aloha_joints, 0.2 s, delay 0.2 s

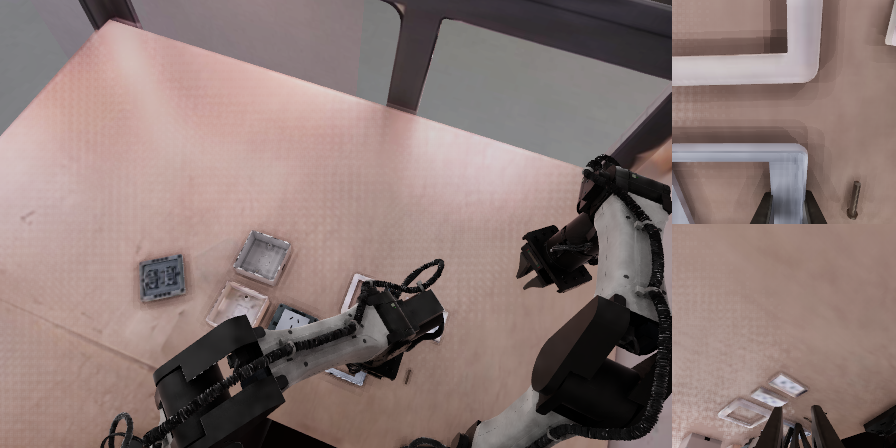R joints -26 107 93 -85 -8 41, 292 -343 127, -9 19 -98, -92 -39 1, 18. L joints -61 113 76 -54 0 -40, 172 -76 15, -1 2 -100, -35 -94 -1, 17. Camera 21 -5 839, 46 -1 -89, 2 -100 2
[-1.061, 1.978, 1.328, -0.940, 0.002, -0.700, 0.18, -0.445, 1.876, 1.623, -1.482, -0.137, 0.715, 0.19]

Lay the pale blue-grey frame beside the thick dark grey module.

[-1.061, 1.979, 1.318, -0.932, -0.003, -0.714, 0.01, -0.445, 1.876, 1.623, -1.482, -0.137, 0.715, 0.19]
